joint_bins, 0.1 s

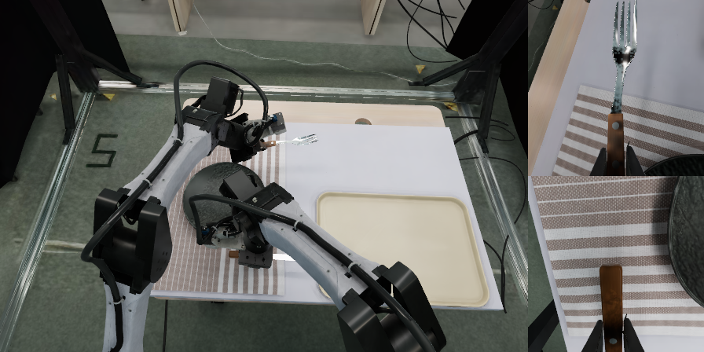R joints 38 108 80 -60 -6 -48, 267 8 65, -3 13 -99, 100 -5 -4, 15. L joints -16 134 118 -43 28 56, 528 0 104, 32 -57 -76, -95 -24 -21, 14. Camera 58 -16 798, 48 1 -88, 4 -100 1

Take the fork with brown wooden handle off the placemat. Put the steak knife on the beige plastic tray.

112 118 117 126 126 114 24 117 134 135 133 117 113 21
